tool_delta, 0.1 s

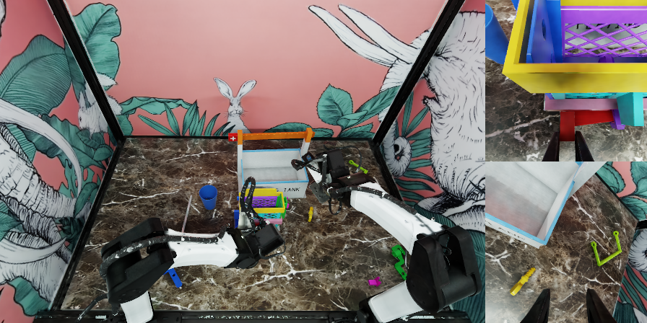R 275 727 520, 12 78 62, 80 -44 41, 35. L 22 808 389, 0 71 71, 100 -2 2, 13. Camera 887, 1 76 64, 100 -1 0

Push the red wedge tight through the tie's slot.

R500500500500500500501 L501506501500501500487
